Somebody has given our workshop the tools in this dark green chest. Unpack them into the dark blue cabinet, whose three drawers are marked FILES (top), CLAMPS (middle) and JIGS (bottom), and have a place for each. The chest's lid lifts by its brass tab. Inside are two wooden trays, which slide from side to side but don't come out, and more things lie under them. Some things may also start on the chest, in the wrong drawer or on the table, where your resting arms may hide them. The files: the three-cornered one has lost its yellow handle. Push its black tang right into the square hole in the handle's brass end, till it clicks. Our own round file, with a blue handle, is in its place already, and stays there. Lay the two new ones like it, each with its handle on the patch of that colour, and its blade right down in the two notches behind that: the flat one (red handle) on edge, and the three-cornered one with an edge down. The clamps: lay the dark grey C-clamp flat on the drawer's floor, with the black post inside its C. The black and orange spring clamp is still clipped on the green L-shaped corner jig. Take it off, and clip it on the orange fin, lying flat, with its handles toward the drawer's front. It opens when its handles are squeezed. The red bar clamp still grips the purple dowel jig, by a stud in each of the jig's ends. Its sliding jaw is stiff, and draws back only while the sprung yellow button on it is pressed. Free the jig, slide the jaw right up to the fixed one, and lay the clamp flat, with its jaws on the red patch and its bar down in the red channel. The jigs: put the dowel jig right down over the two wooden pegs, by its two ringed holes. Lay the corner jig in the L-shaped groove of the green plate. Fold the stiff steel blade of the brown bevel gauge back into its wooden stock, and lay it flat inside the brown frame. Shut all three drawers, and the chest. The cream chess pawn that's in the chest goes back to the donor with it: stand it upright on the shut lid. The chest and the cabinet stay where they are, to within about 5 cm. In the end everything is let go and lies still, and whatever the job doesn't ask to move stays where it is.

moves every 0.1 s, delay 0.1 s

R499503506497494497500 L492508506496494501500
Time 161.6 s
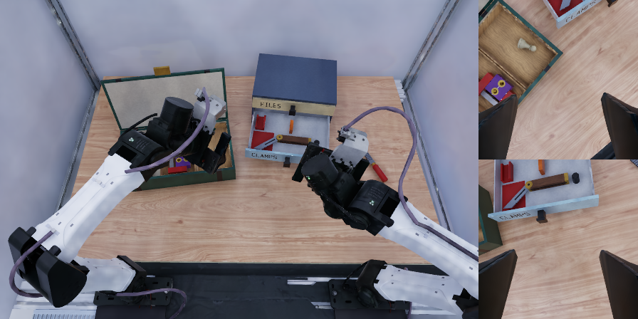C559 R546687358509548587595522478087 L480684370549565558577499436086

R498507513493487494500 L484517512493489501500
R495512524488476490488 L472531522486479502495
R491515532485467487488 L461543530481471503495
R483514537483459486484 L454550533478466503493
R477508539484453487492 L452550533477464503500
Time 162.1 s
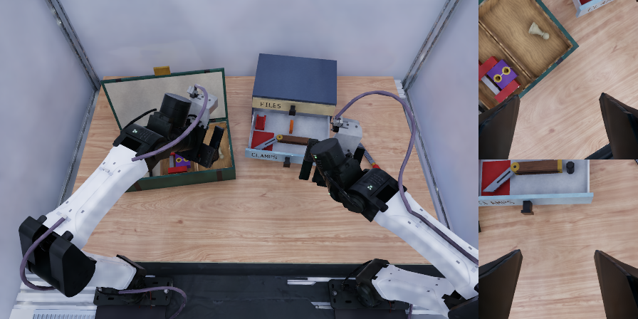C559 R550694363503562578599508490075 L473693376538574556587494450082

R473501542487449490487 L453545532479463503494
R475501543489447492492 L454540534480463502500
R478504543493445494487 L457538532482464502494
R481508542495444497492 L458539530483466503500
R482509542500444502488 L471535518488476502500
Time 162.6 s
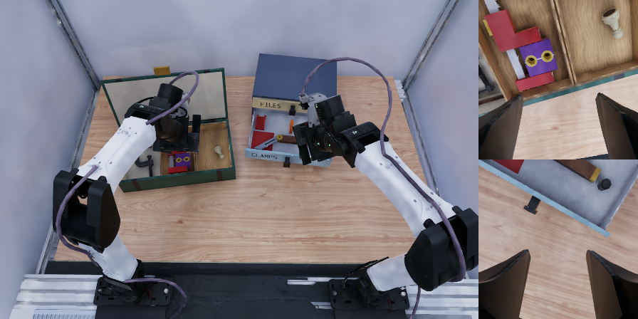C559 R545702380478580555592497540057 L455714389511590542599490494074

R482508543503444507493 L484529509494485502500
R481506544508445514490 L493520502499492501500
R480504543511445518494 L497517501501495500500
R479504542513446522491 L497515502501496500500
R479503541514447524494 L498511503502497500500
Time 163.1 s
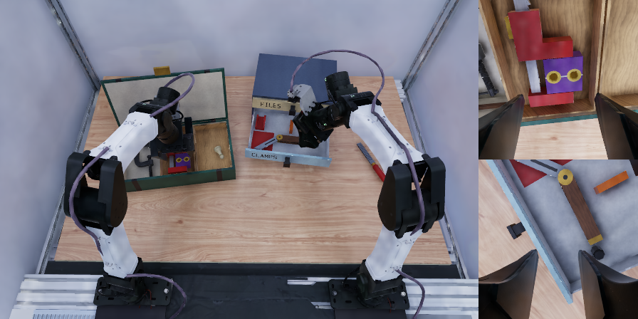C559 R543712398446579531554504584042 L450725391504594534599492510073

R481507526512460521500 L498507504502498501500
R484513510509472517500 L497505503
R487511494505483512500 L497503502
R488506494504489510500 L497503502
R491506497503494508500 L497503501
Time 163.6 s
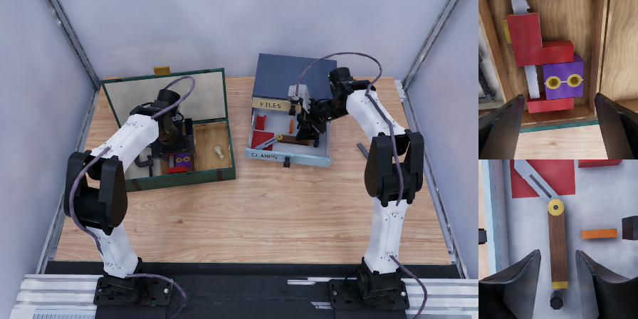C559 R540720407427567513519502598037 L450726392504593536599491510073

R492507499502496507500 L497503501
R493503501502497506500 L497503500
R493497503503497506500 L498503500
R493496503503497506500 L499503499
R493496502502497506500 L499502500
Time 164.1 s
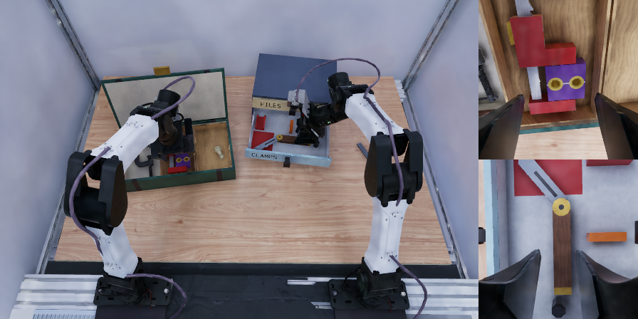C559 R540723406426566511517502599037 L450727392503593536599493511073

R493496501501498506500
R493496500501498506500
R494497500501498505500
R496498500500498504500
R498499500
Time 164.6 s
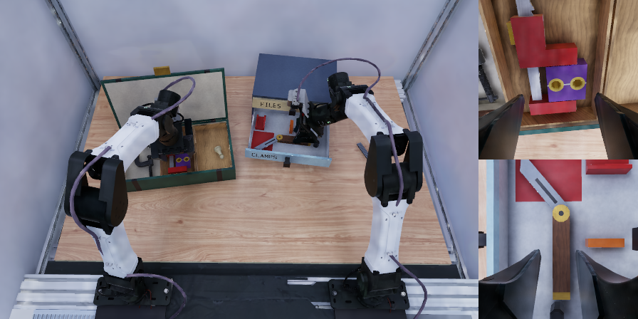C559 R538722406423563511515501599037 L450727392503593536599493511073

hold
R501498501
R502497501
R502497501
R502497501
R502497501
R501497501
R501497501
R500497501
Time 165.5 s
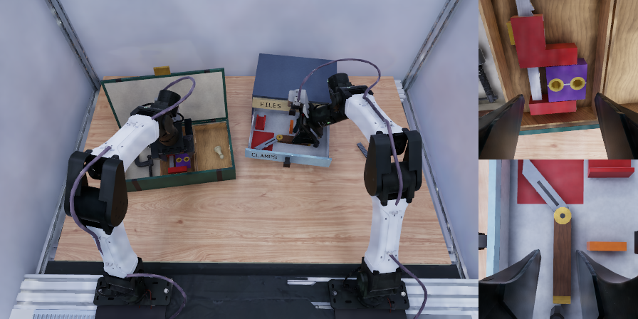C559 R538722406422562510514502599037 L450727392503593536599493511073

R501499500
hold
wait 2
R501504501 L500503502500499499500
R502507502 L500506504500497499500
R502512502 L500509504
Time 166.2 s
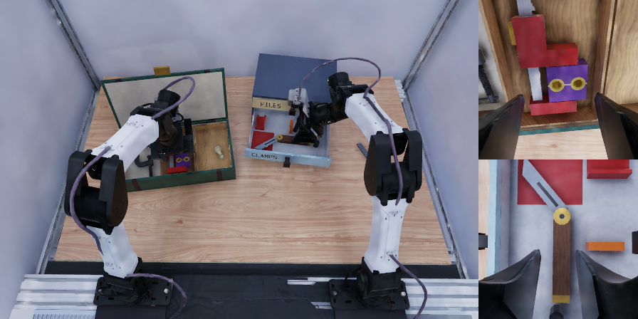C559 R538722406422562510514502599037 L449727392502593536599493512073

R502515502 L501511503
R501518502 L501510501
R501519502 L501509501
R500520500 L501507502
R500520500 L501507502
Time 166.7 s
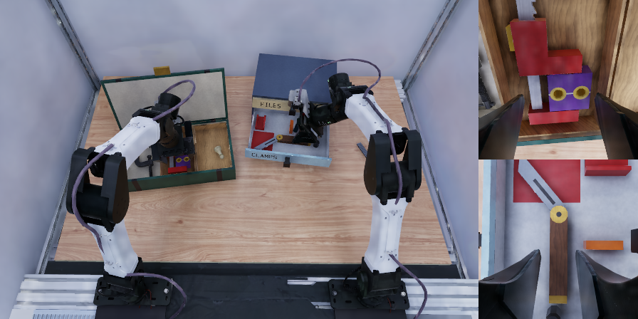C559 R538723407422562510514501599037 L449731393502593536599493514073

R500521499 L501508502
R501518500 L501506501
R500516499 L501504501
R500513499 L501502501
R500512499
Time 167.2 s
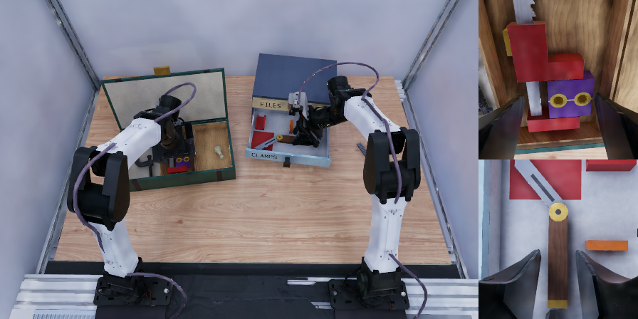C559 R538726407422562510514501599037 L449733393502593536599492514073

R501511499
R501511499
R501510499
R500507499
R500503500
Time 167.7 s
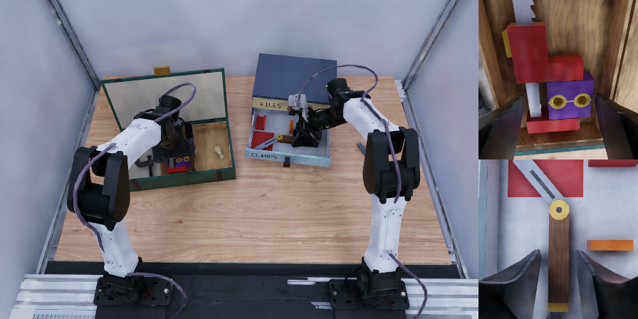C559 R538729407422562510514502599037 L449733393502593536599492514073

hold
hold
hold
hold
R500499500500501499473 L500500500500501500478
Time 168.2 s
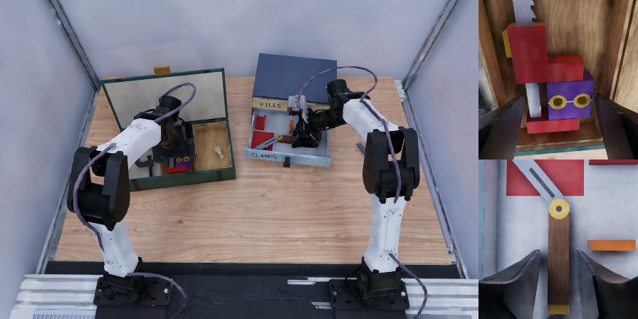C559 R538729407422562510514502599037 L450733393502593536599492514073

R500499500500501499473 L500500500500501500478
R500499500500501499481 L500499500500501500485
R500500499500500499491 L500500500500501500488
R500500500500500499491 L500500500500501500488
R500500499500500499491 L500500500500501500488
R500490499 L500492500
R500480499 L500484500
R500463499 L500470500
R500445499 L500457500
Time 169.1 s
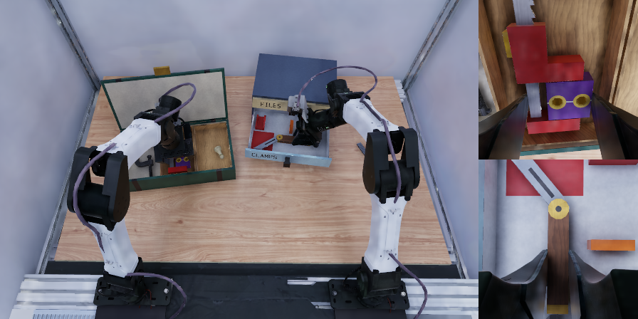C559 R539729407422562510514502599020 L449733393502593536599492514064

R498434484502495500490 L501445502
R497431465502491501490 L501438503
R497445439500483501490 L515446485502510500490
R496453425501477502490 L530455468501520500490
R496469417501472503490 L542467453500532500490
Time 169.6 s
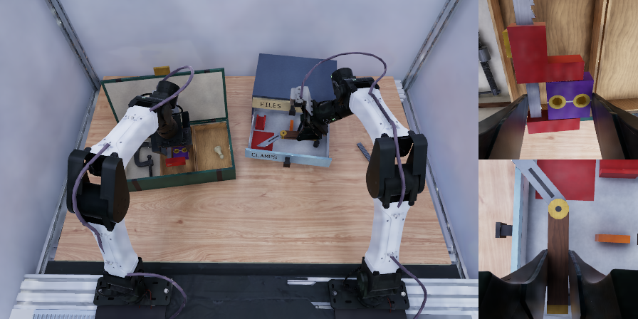C559 R540714400424565505508502600020 L450721393502594534599493512064

R493483411499470504490 L551474447501541499490
R492497418499472505490 L549483446500546498490
R491504427499475506490 L545487448500547498490
R492508447501481507490 L544488452501547498490
R492509463502487507490 L545487452502548497490
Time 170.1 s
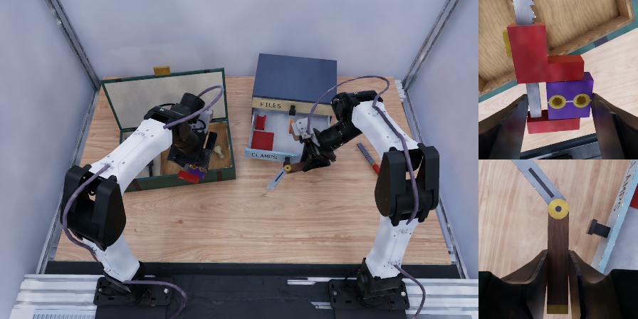C559 R541716372427566480478505597020 L467716375516595528594494465064

R493506477503492506490 L545486451502549496490
R492502486503495506490 L545486451501549496490
R491493494504497506490 L544487450501549496490
R492488497504498506490 L544489449500549496490
R492486497503498505490 L544497447500549496490
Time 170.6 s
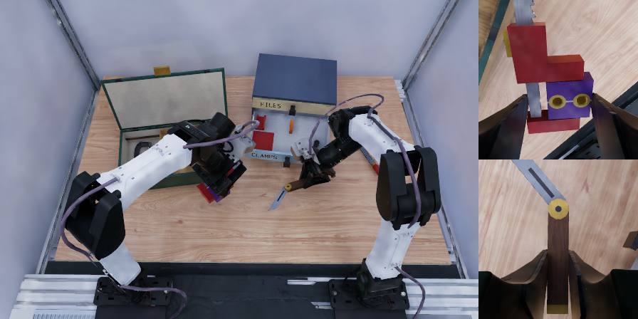C559 R541723365428564474470505595020 L485716358529595513559493419063

R492485495502498505490 L545505446500548495490
R492485495502499505490 L543524449499541495490
R493485495501499505490 L540542453498535496490
R493486495501499505490 L531547468498524496490
R494489495499500505490 L525542481499516495490
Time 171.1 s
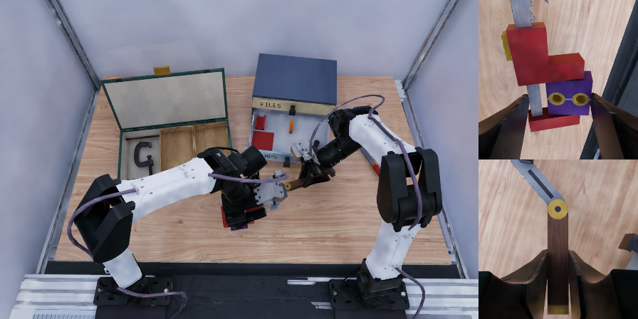C559 R540721365428565475468501595020 L499725339532595496512492401057

R495492496498500504490 L518529491500509494500
R496495496497500503490 L516519497501506493500
R497497497498501502490 L514511497500504493500
R497497498 L514508497500504494500
R497497499 L514507497500504494500
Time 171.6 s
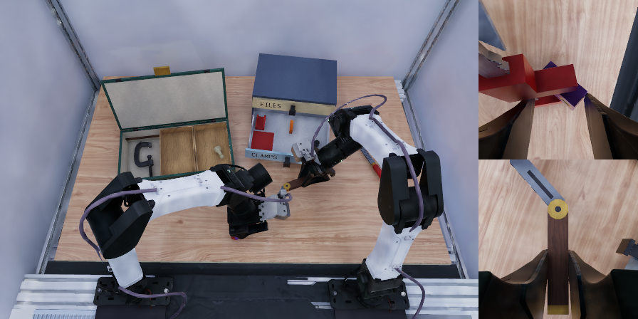C559 R539720365427563475467500594020 L500735337531595493504491400051

R498497499 L514507497500504494500
R498497499 L514507497500504494500
R498497499 L514507497500504494500
R497498499 L514507497500504495500
R498498499 L514507497500504495500
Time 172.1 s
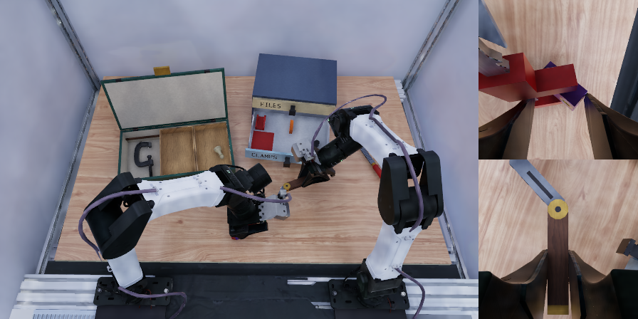C559 R539720364427563475467500595020 L500736337532595493504492400051

R498498499 L514507497500504495500
R498498499 L514507497500504495500
R498498499 L513507497499504495500
R498498499 L513507497499504495500
R498498499 L513507497500504495500
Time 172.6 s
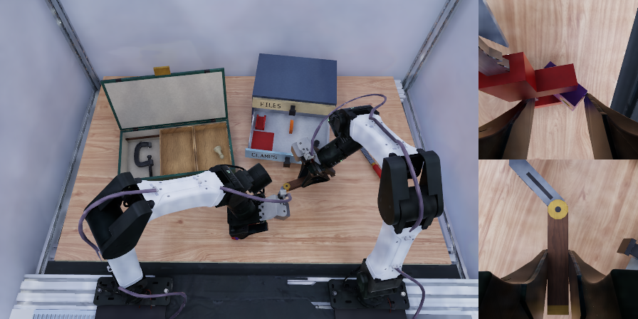C559 R539720364427563475468501595020 L500736337532595493504492400051

R498498499 L514507497499504495500
R499498499 L513507497499504495500
R499499500 L513507497499504495500
L513507497500504495500
L513507497500504495500
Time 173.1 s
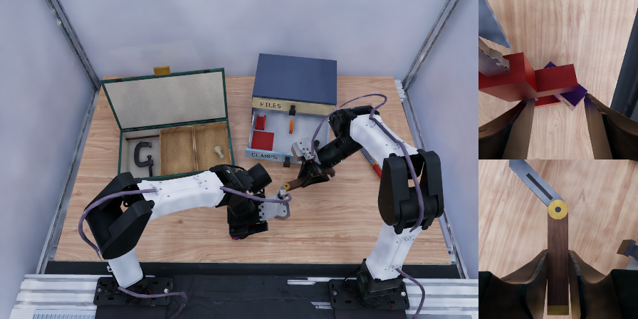C559 R539719364426562475468501595020 L500736337532595493504492400051

L513507497500504495500
L513507497499504495500
L513507497499504495500
R502503500 L513506497500504495500
R505506500500501499490 L513507497500504495500
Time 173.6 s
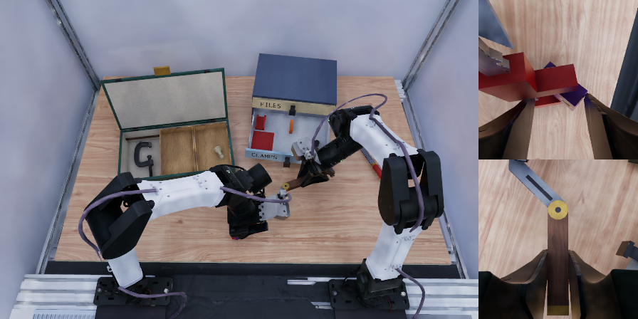C559 R539719364425562475469501595020 L500736337532594493504492400051

R508512499500502499490 L513507497499504495500
R512516500500503499490 L513506497499504495500
R514519503502503499490 L513506497499504495500
R517521507504504497490 L512506497499504496500
R517523508505503496490 L511505496499504496500
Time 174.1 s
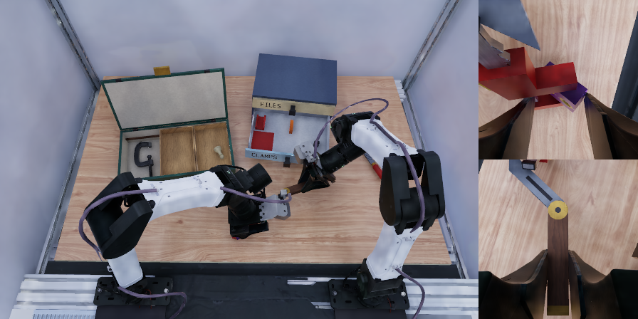C559 R540722361423558474472505596020 L501736337533594493504492400051

R516524508506503496490 L509504496499503497500
R516525509507503495490 L507503496499503498500
R517526510507503495490 L505502496499503498500
R516526511507503495490 L504501495
R516526511507504495490 L502499495
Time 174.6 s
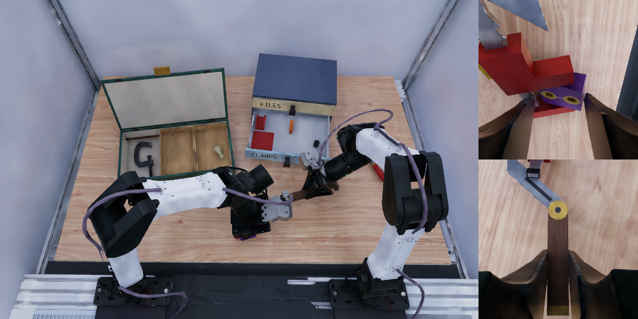C559 R543728359421557478477506597020 L503738337535593493501492400051

R516527510506504495490 L501498495
R516528510506504494490 L500497496
R517527512507503493490 L497497498
R518528511507502492490 L494498501500498502500
R518527511507501491490 L494498502500498503500
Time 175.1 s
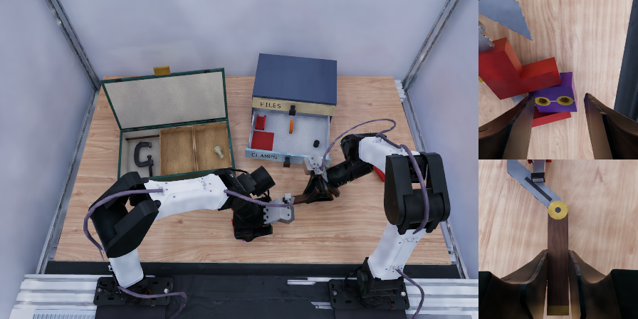C559 R544733358418554482482506598020 L505738335538592491498491400051

R517526510506501490490 L494498502501498503500
R517524510506500490490 L494498502501498502500
R516523510505500490490 L496498503
R519520510505500490490 L497497504
R521519510505500490490 L498497504
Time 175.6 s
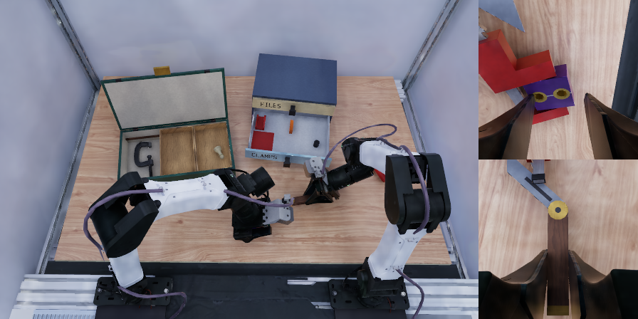C559 R544736359417554485484504599020 L504738335536593490498490401051

R525519510505499490490 L499497503
R527519509504499490490 L500497502
R526519508504498490490 L501497502
R526519506503497489490 L501497501
R525519506503496489490 L501497501
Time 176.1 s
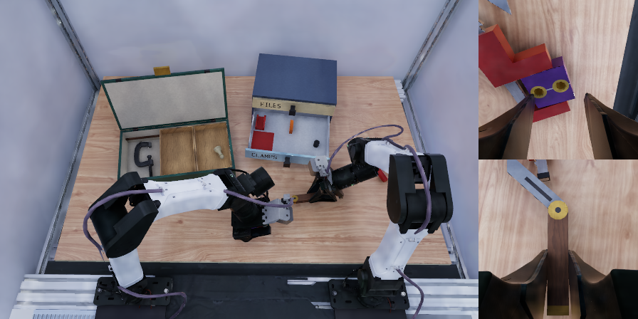C559 R547736360416554488488502599020 L504738335535593491499491400051

R524520506503496489490
R525520508503496489490
R525521508502496488490
R523521508502496488490
R521521506502496488490
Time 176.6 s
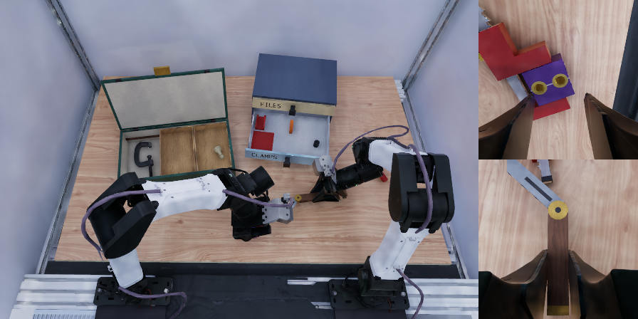C559 R550735360416553489488501599020 L504737335536593492499491400051

R520521505502496488490
R520521505502496488490
R519521505502496488490
R519522506502496488490
R519521505501496488490
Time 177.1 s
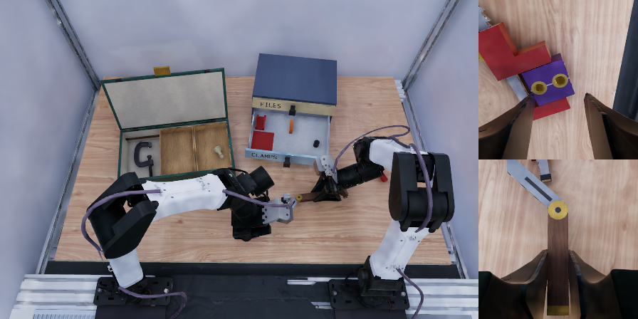C559 R550735361416553489488501599020 L504737335536593492499491400051

R517518503501496488490
R515515501502496488490
R513512499501496489490
R511510499501497491490
R508507499501498493490
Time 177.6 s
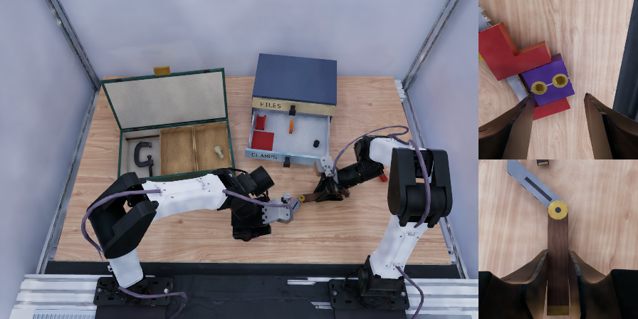C559 R553739362419557488486501599020 L504737335536593492499491400051

R506505499500499495490
R503503499500499497490
hold
hold
hold
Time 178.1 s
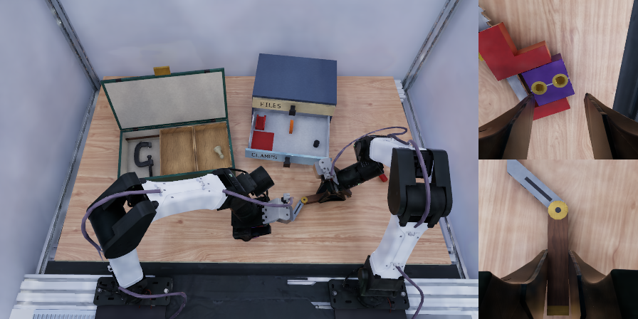C559 R555740362423562487484501599020 L504737335536593492499491400051

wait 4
R498488500 L504499504505504502493
R497478500 L508497509510509503493
R477469499499496501490 L515493517519517505482
R456463496498492502490 L521490523526524507486
R450466493497491502490 L523491526530529509478
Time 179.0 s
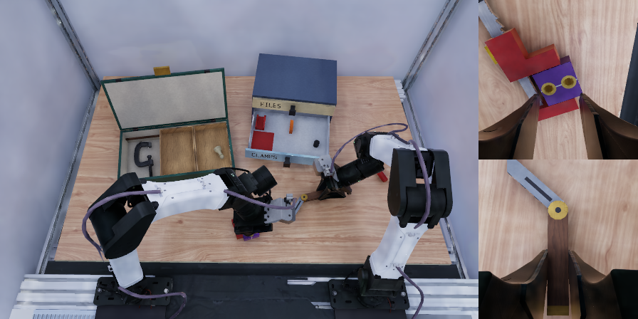C559 R553737363423563486482500598020 L506735338536593498492501400036

R456472491495493503490 L520493528532530511486
R477481493495499503490 L516494529532529512481
R491485497495503503490 L516493530532527511489
R495489497496503503490 L517492527528524509490
R495489497497502504490 L517492524524520507500
